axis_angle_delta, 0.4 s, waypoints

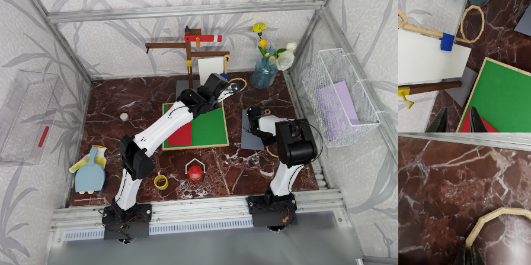R 307 -383 15, 11 -64 -76, -99 -16 -1, 8. L 411 -83 257, 70 -25 -67, -71 -33 -63, 26. Camera -135 4 987, 45 -2 -89, -7 -100 -1

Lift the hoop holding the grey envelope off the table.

right position: 0.4 4.9 7.0; rotation: 1.00 -0.03 0.09 18.2; gripper: 0.0
left position: -6.5 1.2 -0.5; rotation: -0.82 0.44 -0.37 28.0; gripper: 3.4
